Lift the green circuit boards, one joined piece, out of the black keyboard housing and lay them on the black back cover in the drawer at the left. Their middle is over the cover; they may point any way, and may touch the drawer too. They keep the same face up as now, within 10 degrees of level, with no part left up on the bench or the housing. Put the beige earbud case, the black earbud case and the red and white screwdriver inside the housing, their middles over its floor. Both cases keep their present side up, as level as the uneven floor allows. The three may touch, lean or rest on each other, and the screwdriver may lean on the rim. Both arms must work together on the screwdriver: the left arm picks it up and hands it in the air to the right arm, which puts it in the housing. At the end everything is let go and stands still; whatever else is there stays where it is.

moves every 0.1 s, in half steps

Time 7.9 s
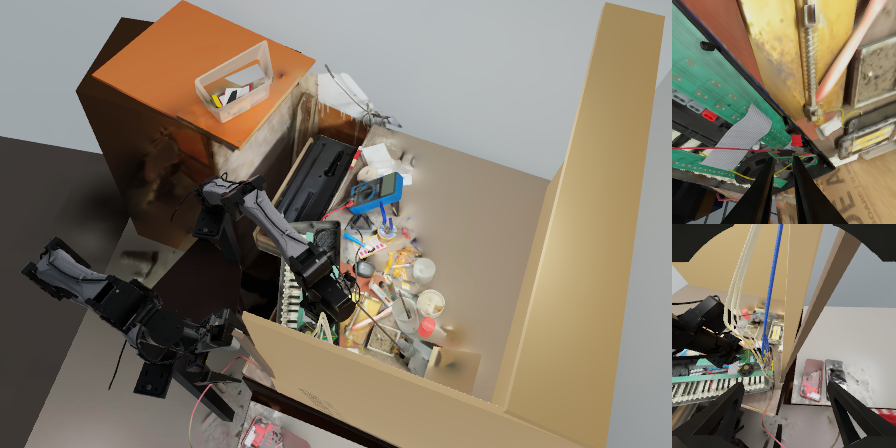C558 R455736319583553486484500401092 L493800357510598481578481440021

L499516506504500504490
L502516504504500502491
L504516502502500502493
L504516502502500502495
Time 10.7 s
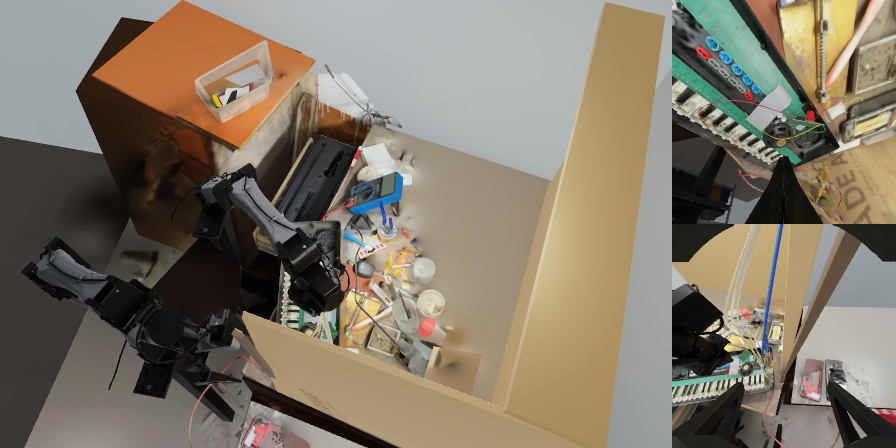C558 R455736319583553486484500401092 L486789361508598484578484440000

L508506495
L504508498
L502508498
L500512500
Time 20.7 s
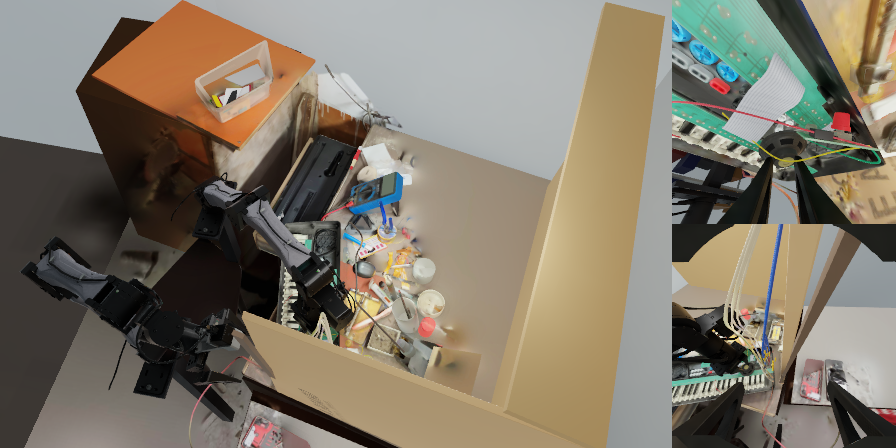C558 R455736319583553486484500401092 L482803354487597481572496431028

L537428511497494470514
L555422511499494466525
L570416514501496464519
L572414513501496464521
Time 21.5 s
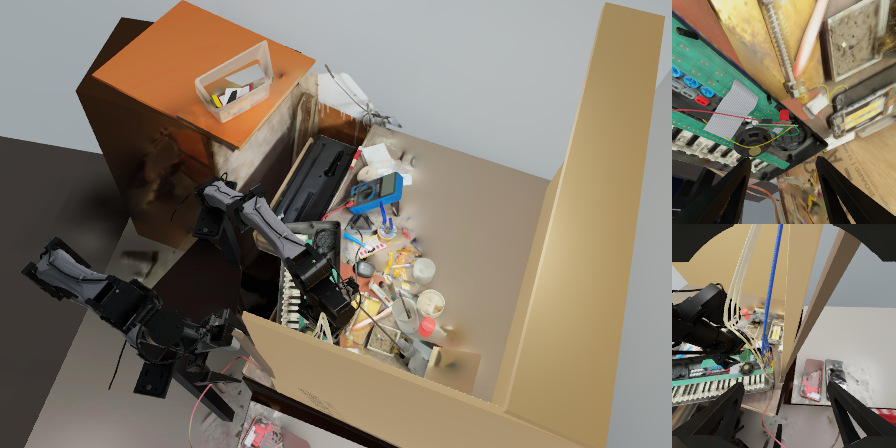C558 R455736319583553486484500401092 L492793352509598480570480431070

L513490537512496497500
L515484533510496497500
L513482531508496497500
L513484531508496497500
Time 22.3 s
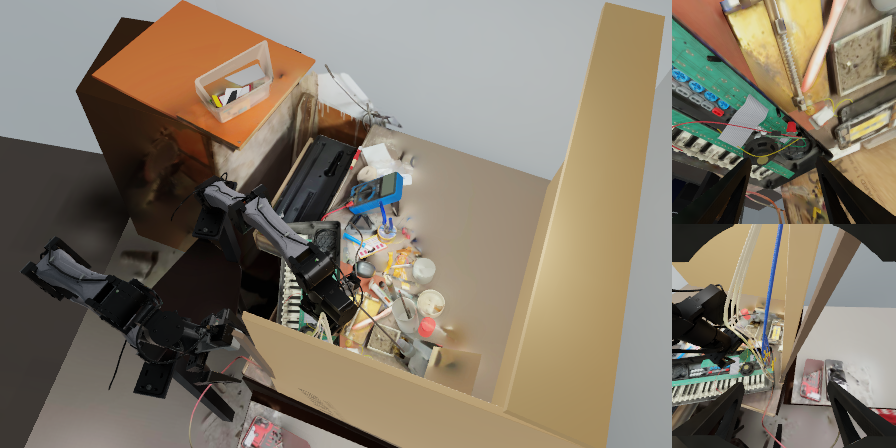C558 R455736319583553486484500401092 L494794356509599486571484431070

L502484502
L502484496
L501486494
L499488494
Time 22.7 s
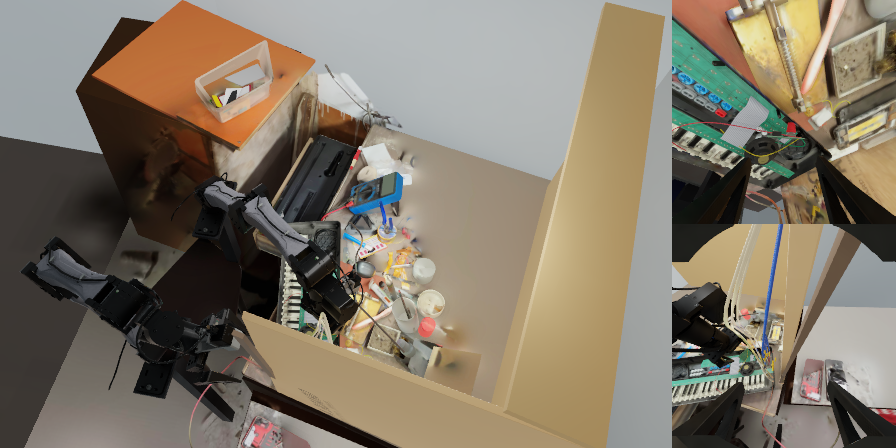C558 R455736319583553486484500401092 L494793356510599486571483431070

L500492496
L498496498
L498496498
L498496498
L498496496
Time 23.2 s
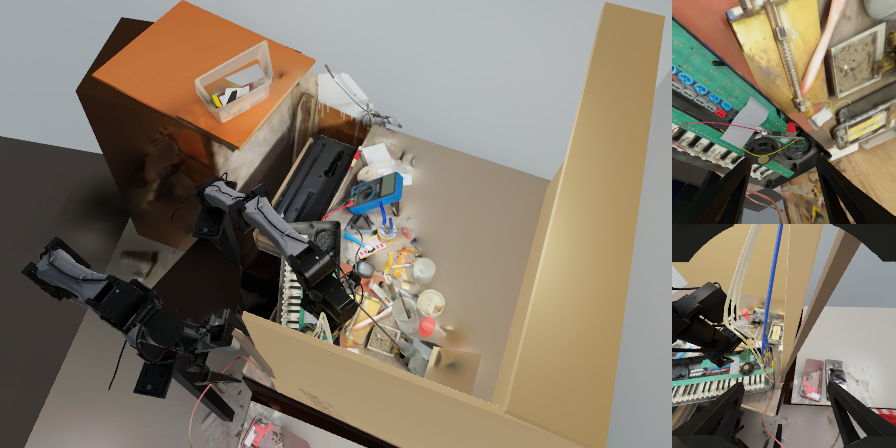C558 R455736319583553486484500401092 L494793357510599487571483431070

L500494498
L502494498
L502494498
L502494496
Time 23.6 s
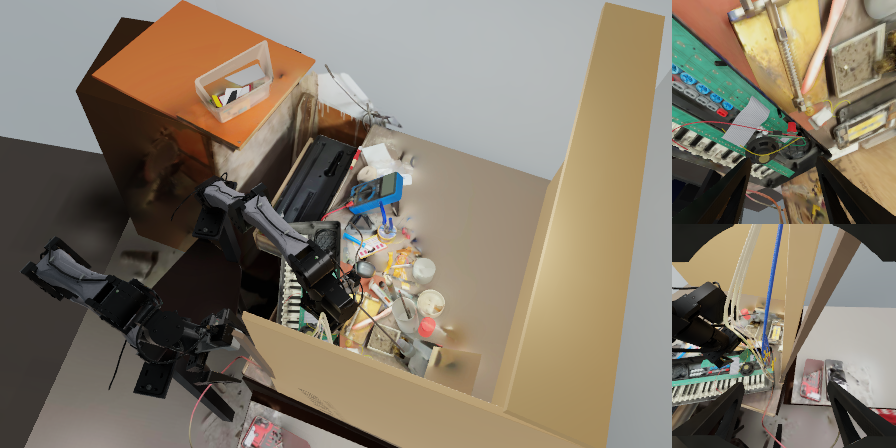C558 R455736319583553486484500401092 L494792357510599487571483431070

L502496496
L502498496
L502500496
L504506496500502500500
L506512495
L509528491504506500500
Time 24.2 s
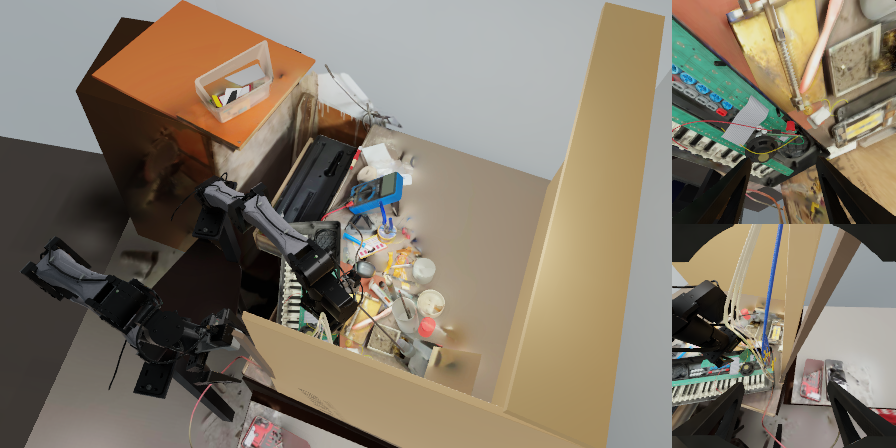C558 R455736319583553486484500401092 L494791356511598486570482431070

L509546491508508499500
L509560491510506501500
L502588504515504507500
L500592504515502509500
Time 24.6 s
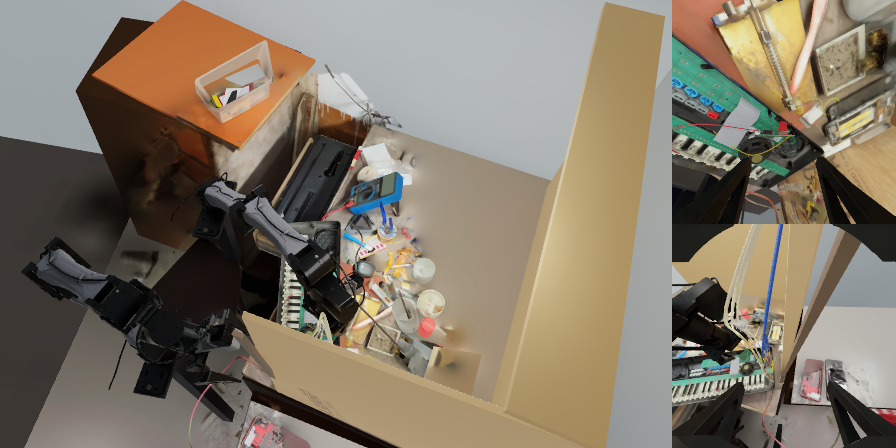C558 R455736319583553486484500401092 L495793356512598486569481430070

L500584502513502507500
L506562495508502503500
L506560495506502503500
L504560500508502503500
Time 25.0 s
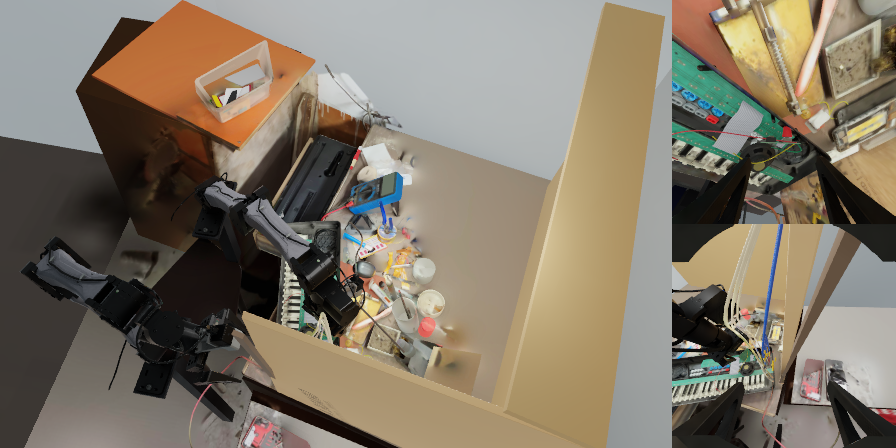C558 R455736319583553486484500401092 L496795355512598486568482429070

L502560500509502505500
L500556500509500505500
L502552500509500505500
L502552500509500505500
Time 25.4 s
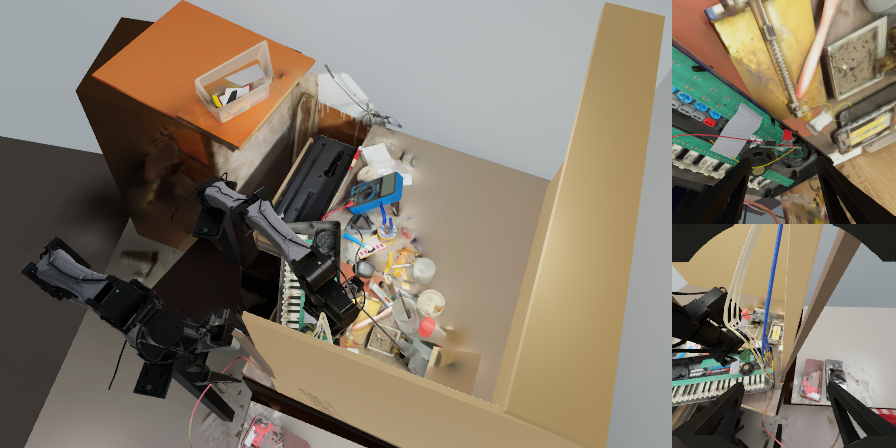C558 R455736319583553486484500401092 L496797355511598487568483429070

L500546500506500503500
L498530502
L498510500
L502494496
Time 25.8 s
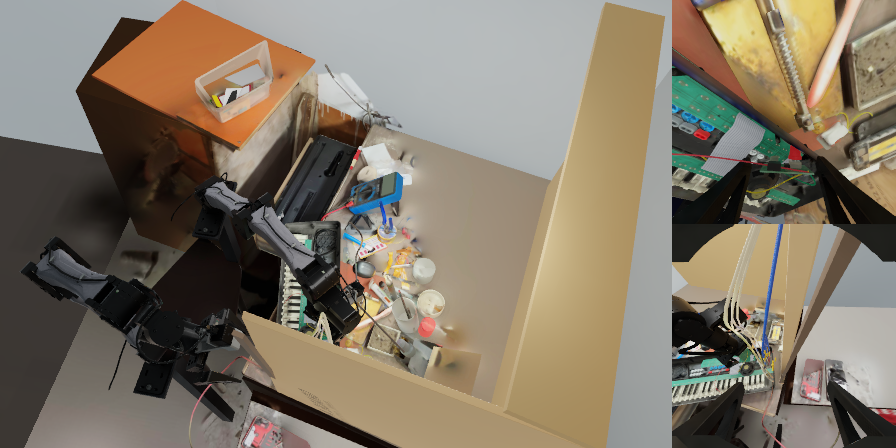C558 R455736319583553486484500401092 L496803356509599490569487429070

L502490498
L500492498
L498492498
L498492500
L498492500
L498492500
L498492500
L498492500
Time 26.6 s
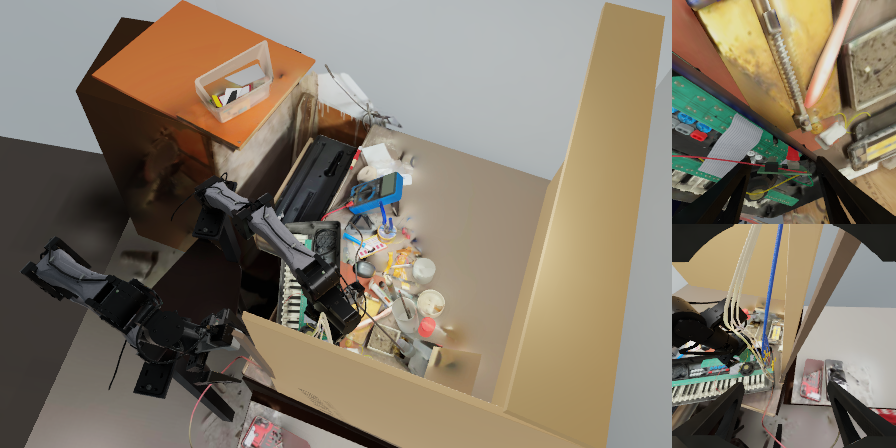C558 R455736319583553486484500401092 L496803356510599490569486429070

L498494498
L498494496
L499490494
L499492494
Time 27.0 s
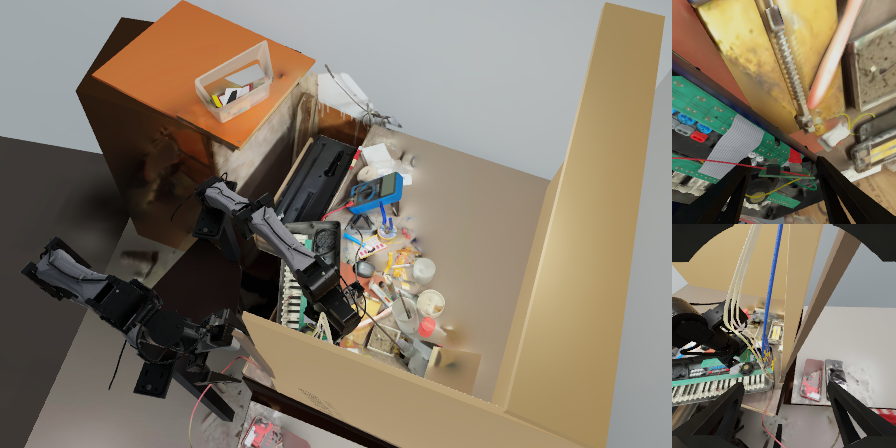C558 R455736319583553486484500401092 L496804356509599491569487428070

L499492494
L499492494
L502492496500500498495
L502492496498500498495
L503492494498500498490
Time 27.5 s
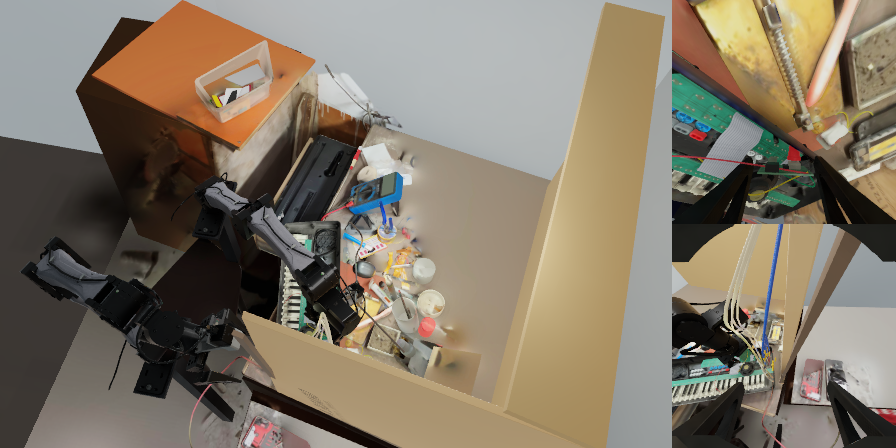C558 R455736319583553486484500401092 L496804355510599490568486428064

L502494496498500498490
L502494496498500498490
L502496496500500500490
L500498498500500500490
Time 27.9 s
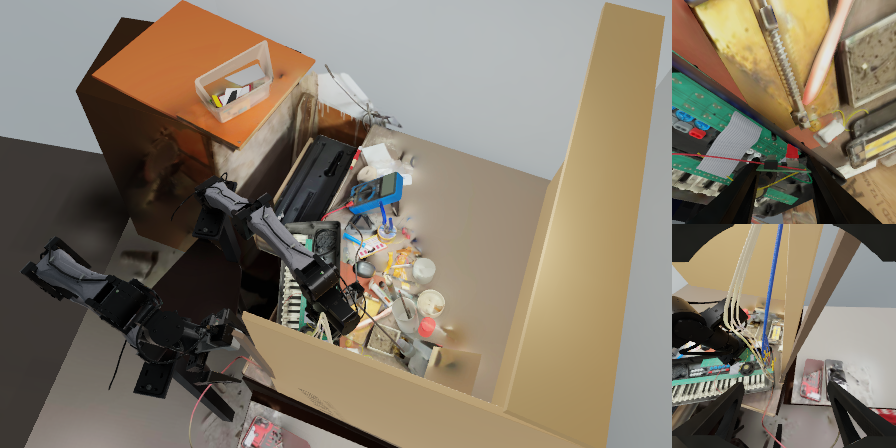C558 R455736319583553486484500401092 L496803355510599489568485428051

L500500498500500500490
L496516502502500504490
L496516502502500504495
L496516502502500504495
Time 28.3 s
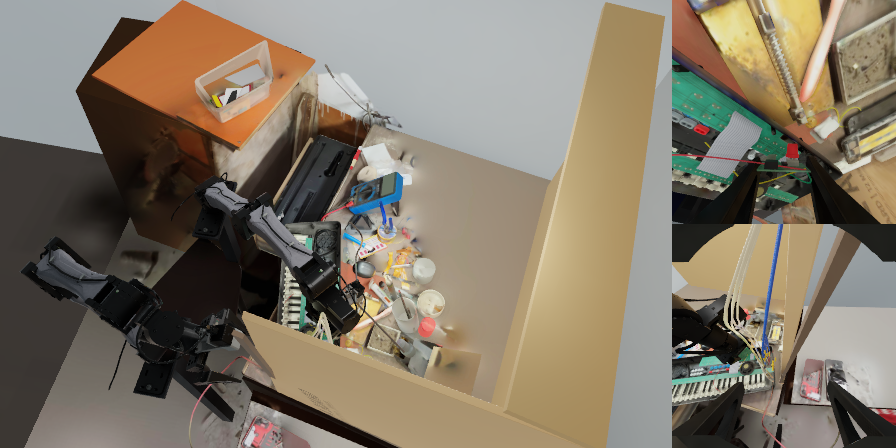C558 R455736319583553486484500401092 L496801355511599489568484428050

L496516502502500504495
L498516502502500504505
L496516502
L498514502
L498508500
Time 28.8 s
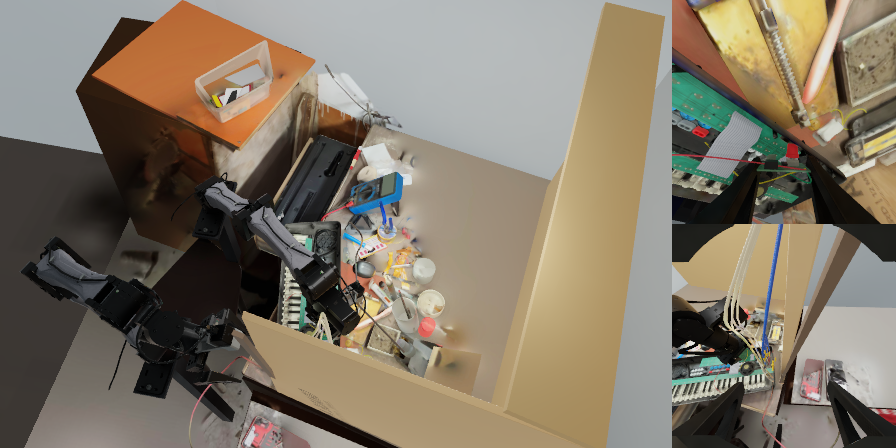C558 R455736319583553486484500401092 L496802355510599490568485428050

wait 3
L498496500
L498492502
L495480507
L493468511
L484454526
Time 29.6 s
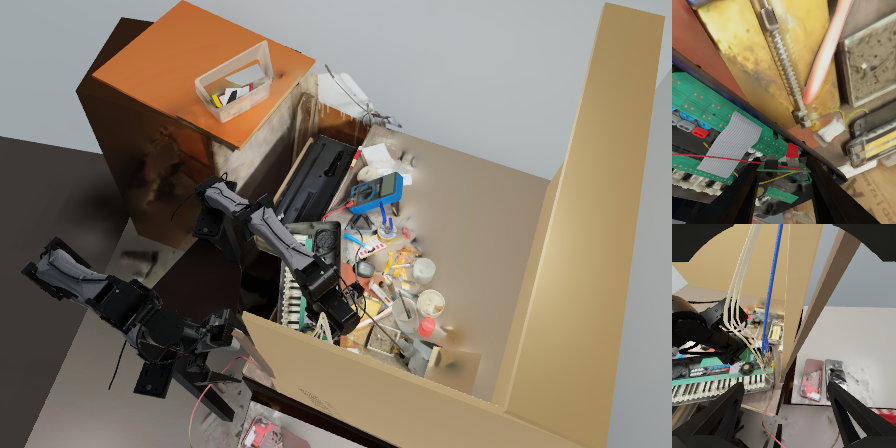C558 R455736319583553486484500401092 L496803355510599490568486428050

L476438540
L469424553
L469414555
L481414538493500495500
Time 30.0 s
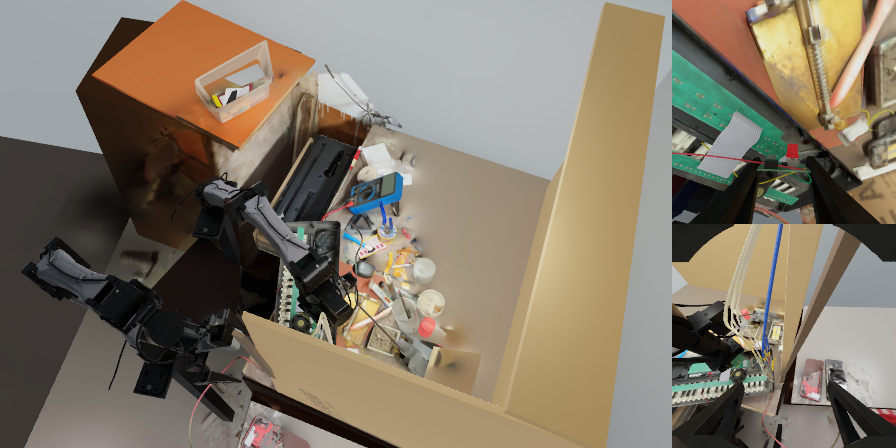C558 R455736319583553486484500401092 L490800362506600495568492428050

L494416519489500491500
L505430508487500491500
L507442505489500491500
L507448505489500493500
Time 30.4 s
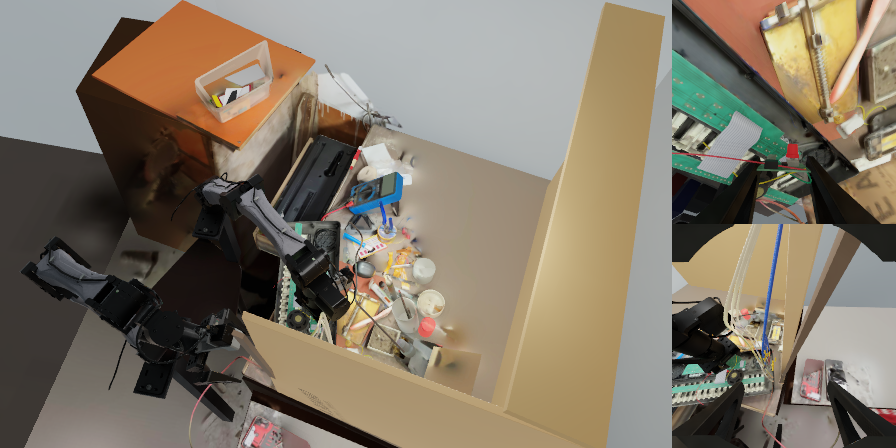C558 R455736319583553486484500401092 L489798364507600494568491428050

L507446505491500493500
L508442503489500491500
L508440503489500491500
L508444503489500493500
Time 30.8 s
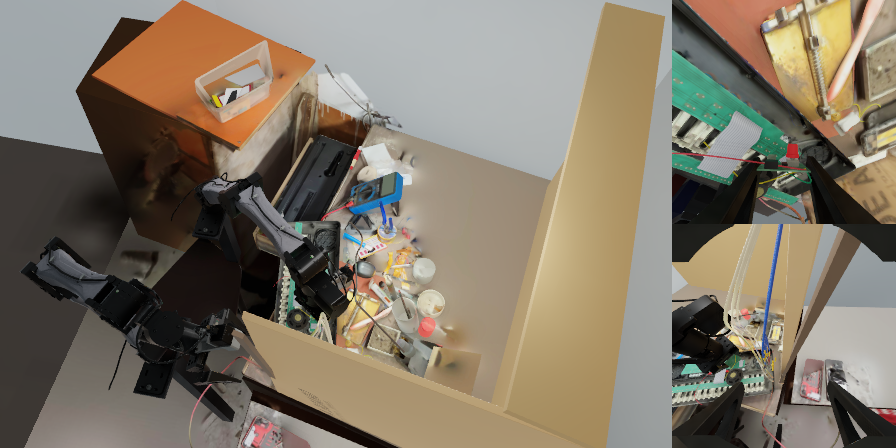C558 R455736319583553486484500401092 L489795364508599492568488428050

L506458503493500495500
L504482504
hold
L498504500
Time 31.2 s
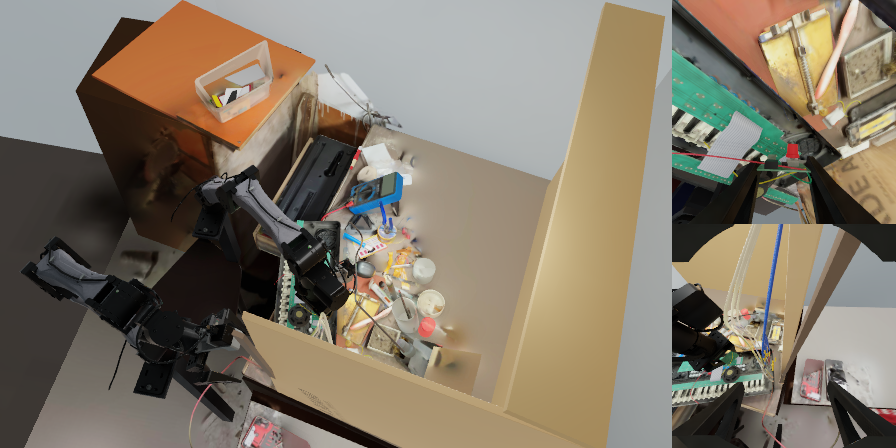C558 R455736319583553486484500401092 L490790364511599489568485428050

hold
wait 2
L498504500
L498506502
L496510502
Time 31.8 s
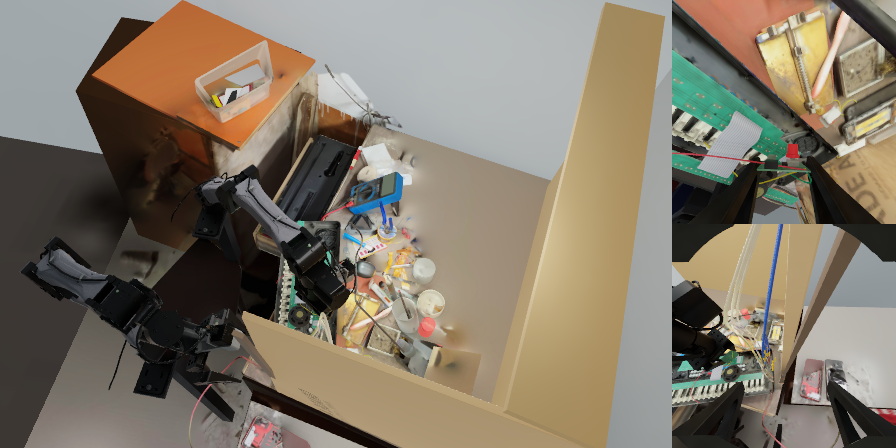C558 R455736319583553486484500401092 L490789363511599488568483428050

L496512504
L496512502
L498512502
L498512502
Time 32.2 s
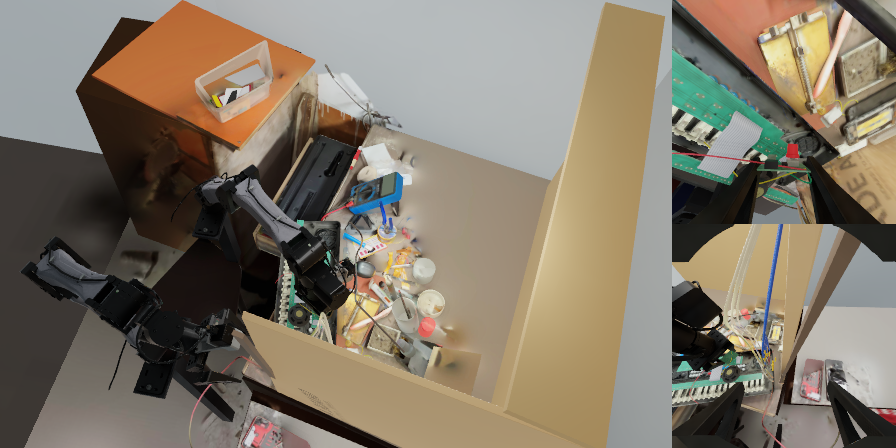C558 R455736319583553486484500401092 L490789364511599489568484428050

L498510500
L498510500
L497510510
L496510520
L489510551502504500500
L489496573498506496500
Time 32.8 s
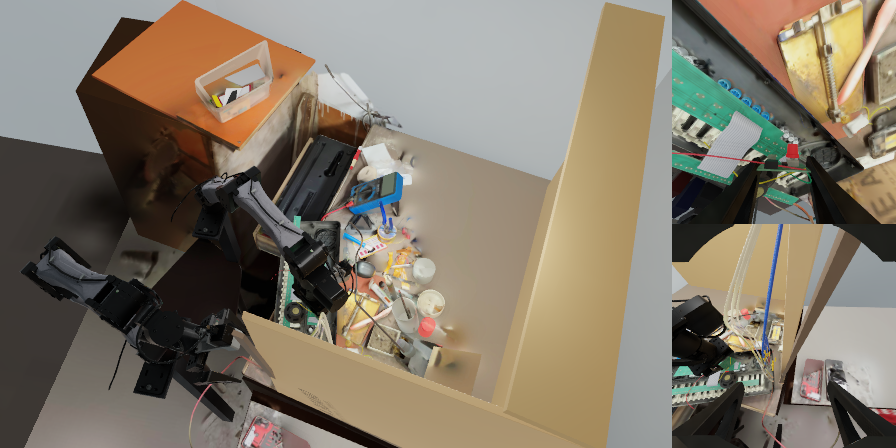C558 R455736319583553486484500401092 L486797370504600496568495427050

L493468597491508487500
L504442602482510480500
L502440612480514476500
L499454619482516478500
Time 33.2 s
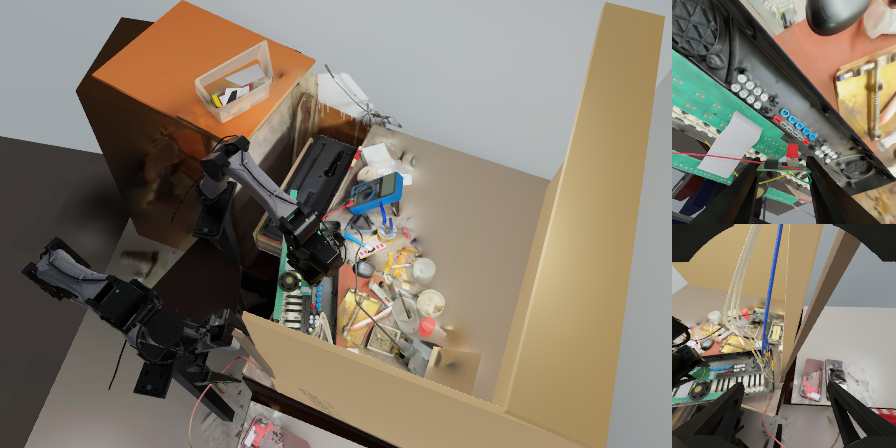C558 R455736319583553486484500401092 L481794392504600496566494425050

L494470625486518479500
L492476627488520481500
L492478629490522481500
L490478629490522479500
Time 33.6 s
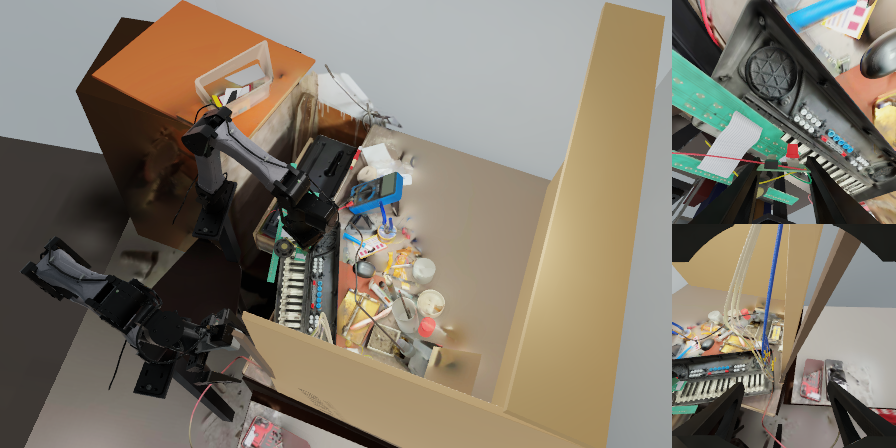C558 R455736319583553486484500401092 L478794413505600495562492422050

L488480632492524479500
L486484634492526481500
L486486634494526480500
L483490636496528482500
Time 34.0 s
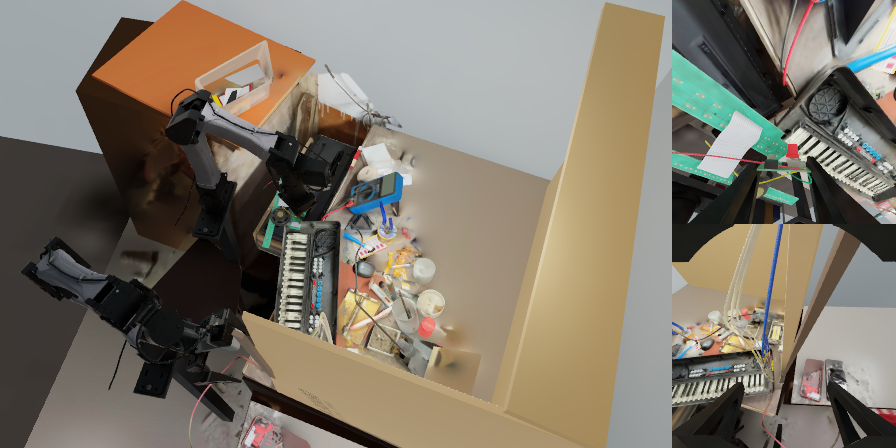C558 R455736319583553486484500401092 L473793441508599492558489420050

L482496632496530482500
L486502628498532482500
L494528609499534484500
L505550592499536484500
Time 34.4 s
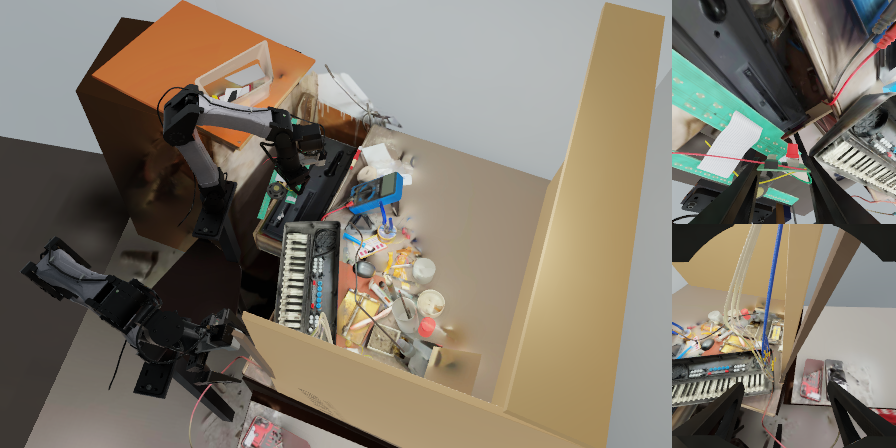C558 R455736319583553486484500401092 L468795463509599490553487416050

L524584566499538484500
L543612552499536484500
L556628541498534482500
L566628538498530478500
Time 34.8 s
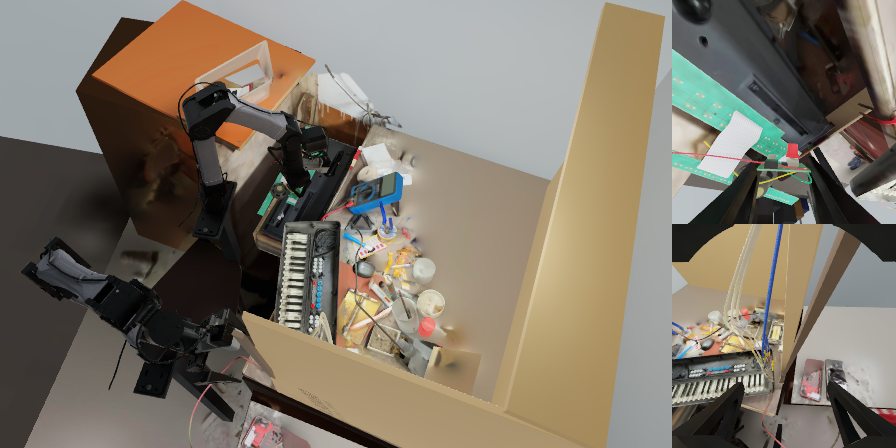C558 R455736319583553486484500401092 L469811471504599486542485411050

L565596528500522476500
L556568519502514476500
L545538510504508476500
L535528505502504480500
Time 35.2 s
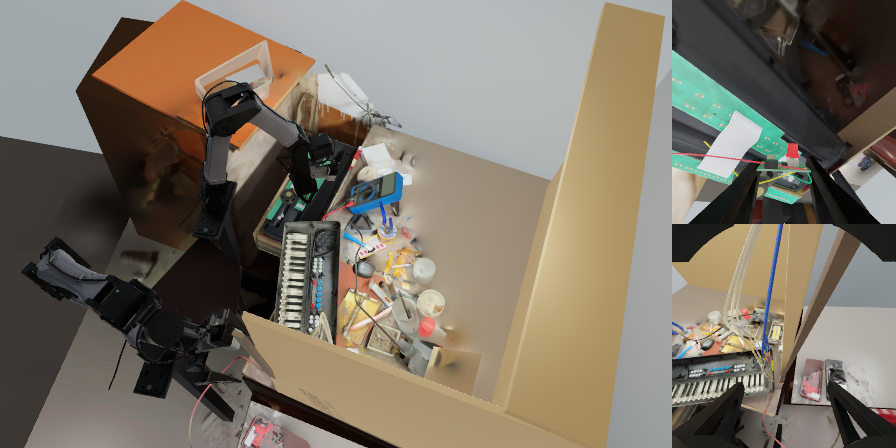C558 R455736319583553486484500401092 L475825475508599485534483407050

L522520502501502486500
L516516499499502488500
L512510497499502490500
L508508495499502492500
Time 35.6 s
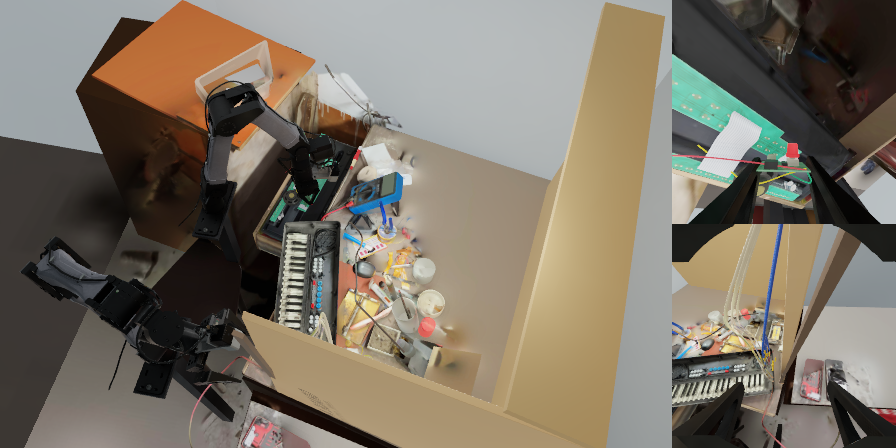C558 R455736319583553486484500401092 L476827475510598486533483407050

L508506495497500492533
L506506495497500492533
L504506496497500492519
L504506496497500494500
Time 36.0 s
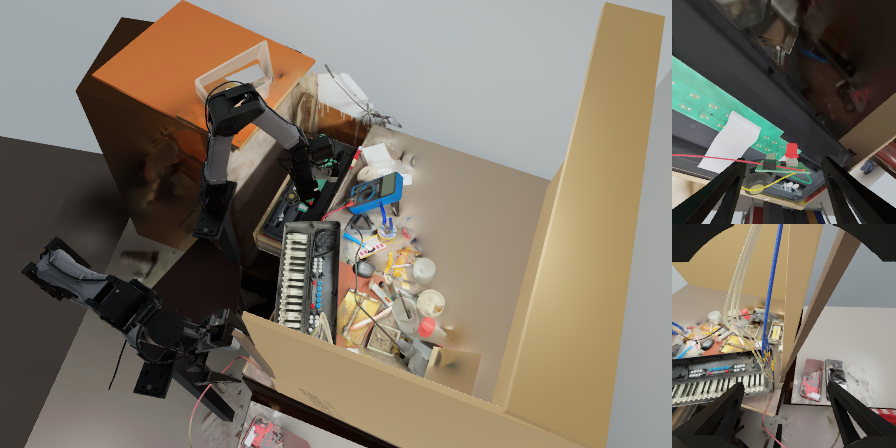C558 R455736319583553486484500401092 L476828475511598485533482407081

L504504496
L508502499
L504500500
hold
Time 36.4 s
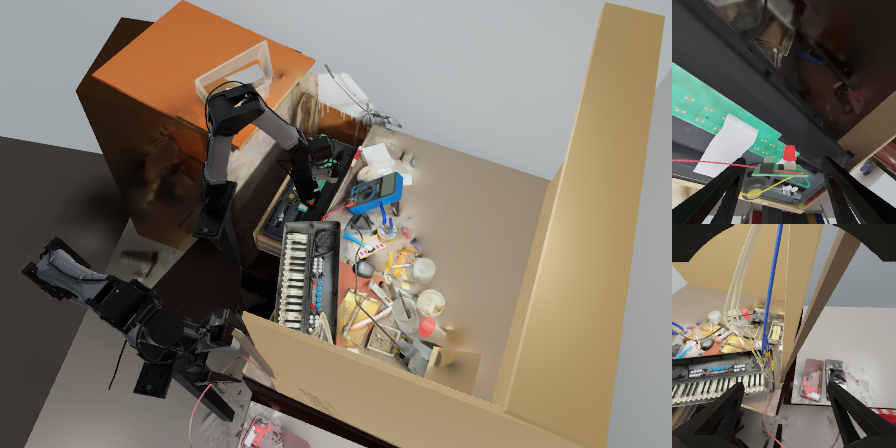C558 R455736319583553486484500401092 L477828474513598484532481407081

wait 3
L498488502
L496476504
L493446511
L489414515
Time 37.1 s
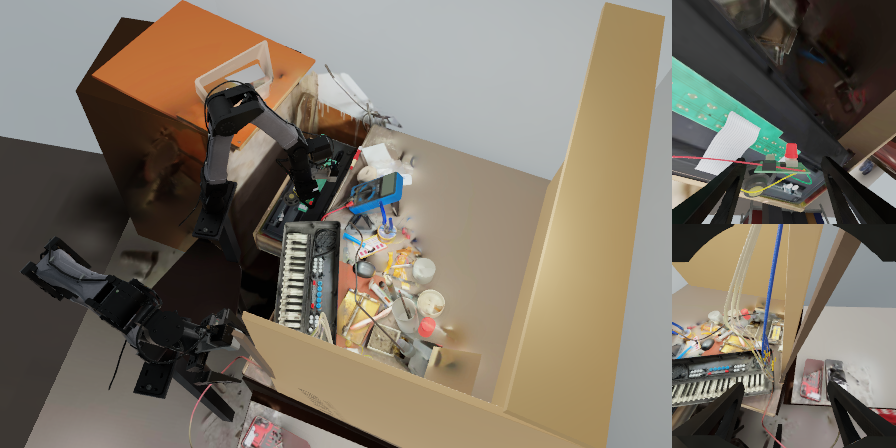C558 R455736319583553486484500401092 L476826475512598484533481407082

L515390535506484499495
L543382554512466501495
L567392574519444506490
L568406588521426514490
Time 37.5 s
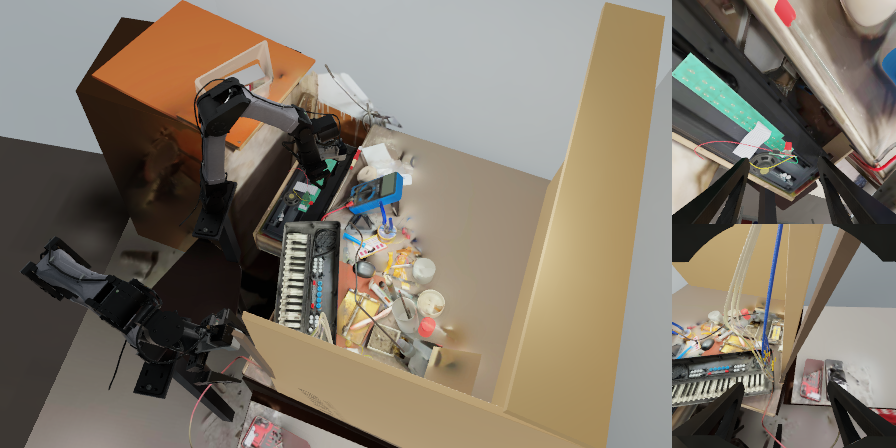C558 R455736319583553486484500401092 L487809483520598492544483412071

L571428592522416520490
L567452590521412526490
L560470581519416526490
L557476571520422524490
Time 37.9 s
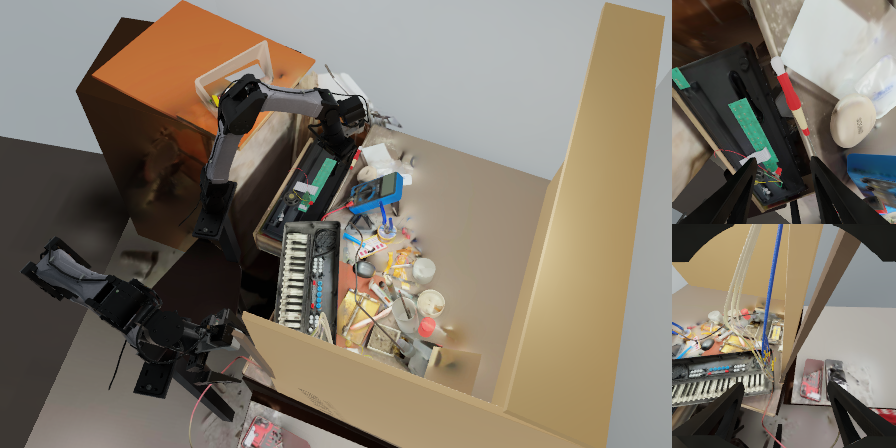C558 R455736319583553486484500401092 L505801498516598507574492433056

L550482560520430522490
L547488548518438520490
L531492531516450519490
L518494520514460519490
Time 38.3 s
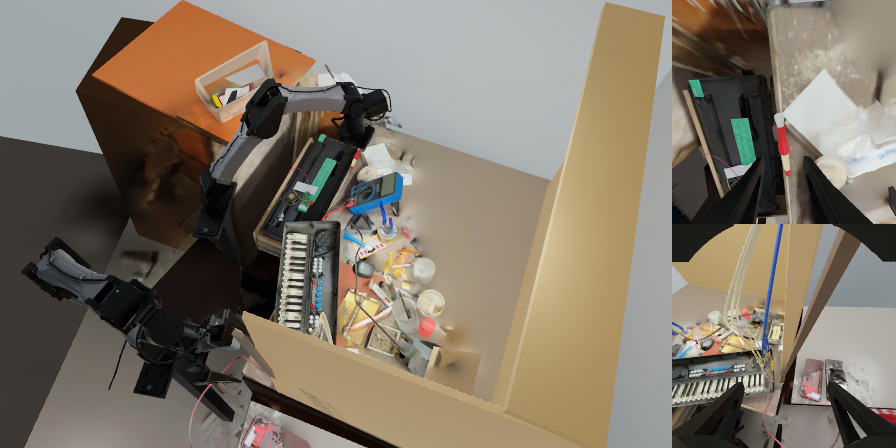C558 R455736319583553486484500401092 L516800506511598516588498452043

L499494510510470519491
L493492507510478517495
L482494502507484515500
L480494498507488513500
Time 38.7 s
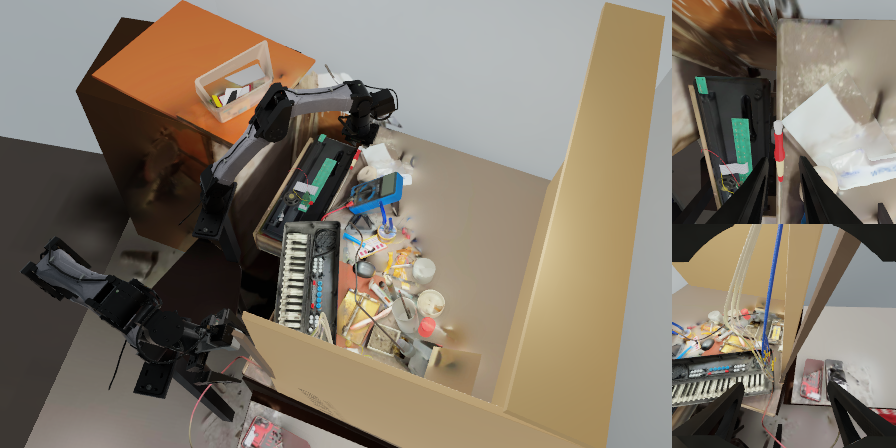C558 R455736319583553486484500401092 L519800508506598518593502462034

L482496496507492511500
L486496497509494511500
L488496499509494509500
L488496497509496509500
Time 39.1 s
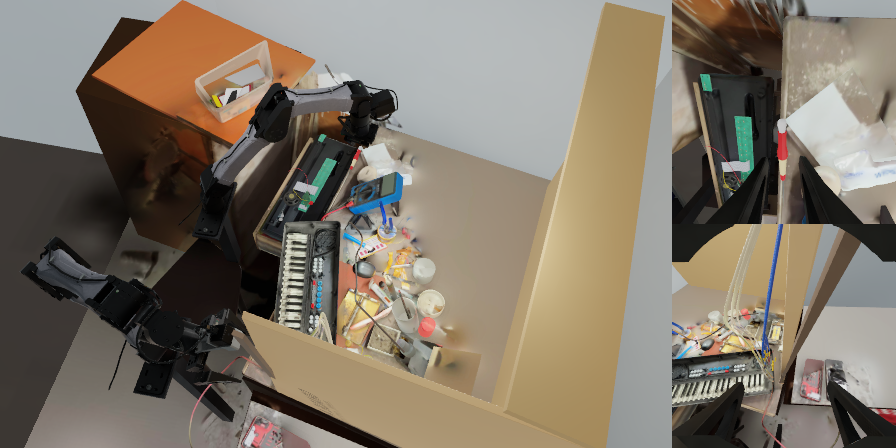C558 R455736319583553486484500401092 L518800508503598519593504464034

L492496497507496507500
L494496501505498506500
L496498502
L496500502
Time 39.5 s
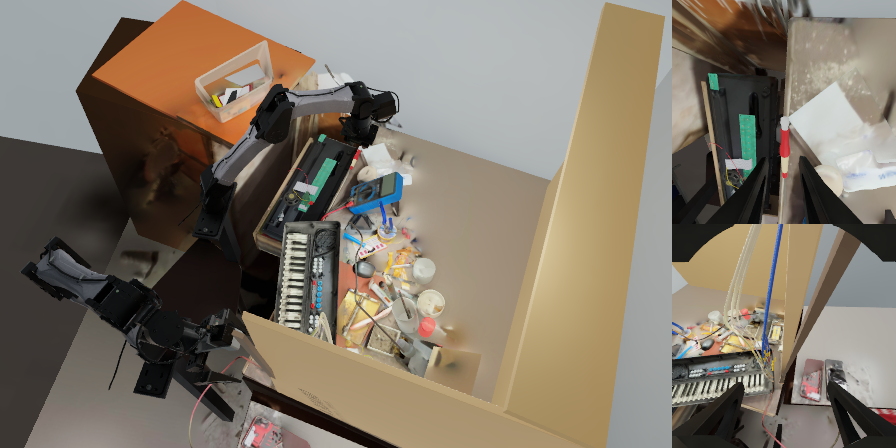C558 R455736319583553486484500401092 L517799508500598522593507465034

hold
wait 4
L500510500
L498518498
L498538496
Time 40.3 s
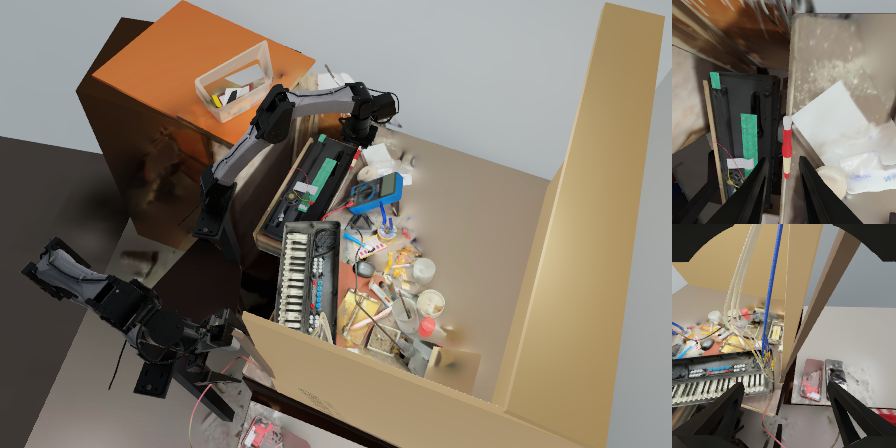C558 R455736319583553486484500401092 L516801507498598522593509465034

L498554496500504498500
L508554499501504494500
L516548502503504490500
L525532506503504488500
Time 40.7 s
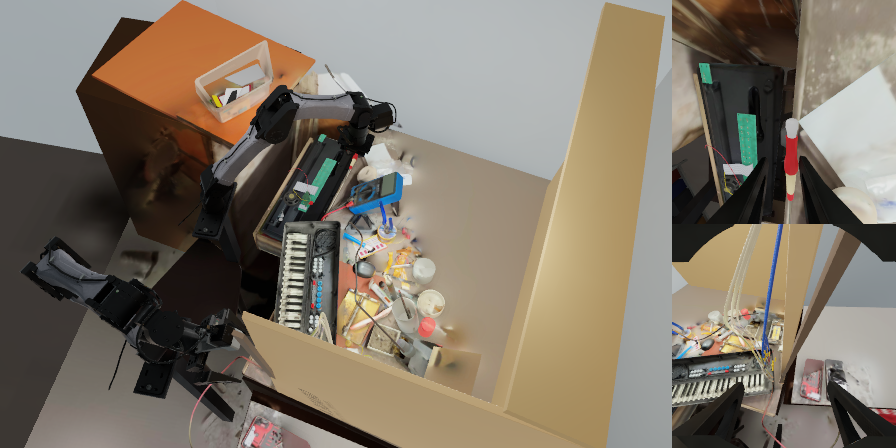C558 R455736319583553486484500401092 L514809507496598521593511465034

L520530504503502490500
L518522504501502490500
L514524503501502494500
L510520501501504494500
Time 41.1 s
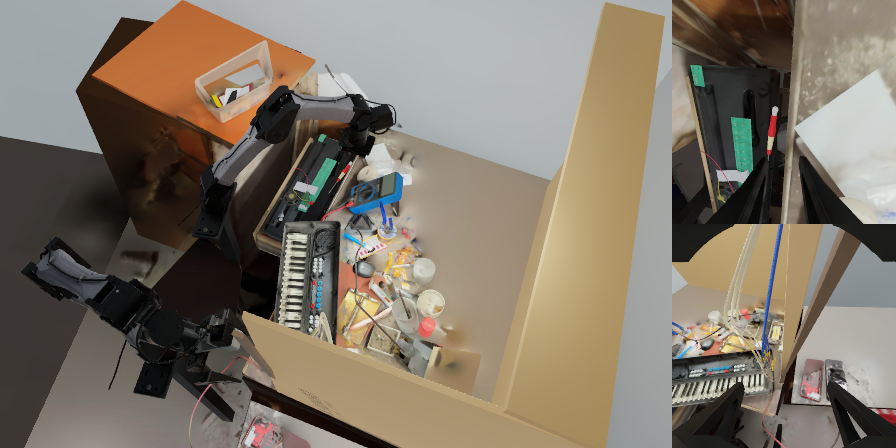C558 R455736319583553486484500401092 L515811507498598521593509465034

L508518501
L506516499
L506516499
L506516499
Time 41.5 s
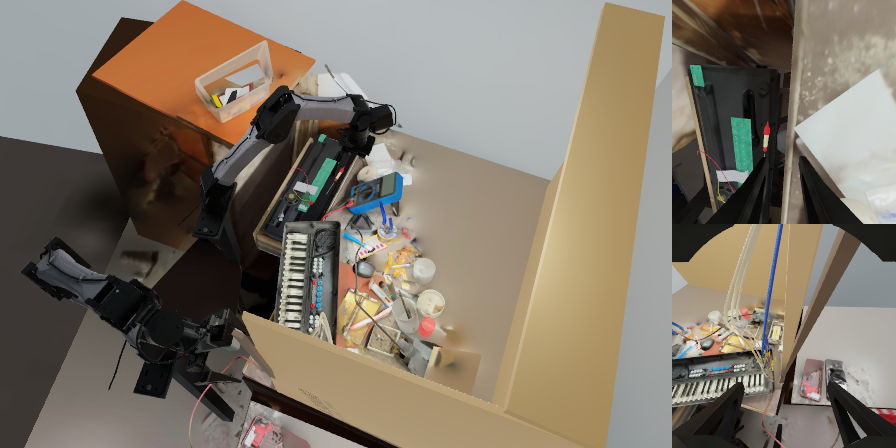C558 R455736319583553486484500401092 L515811507498598522593509465034

L506516499
L506516499
L506516499
L506516499
L506516499
L506516499
L506516499
L506516499
L504506500
L502496500
L486488499493506495500
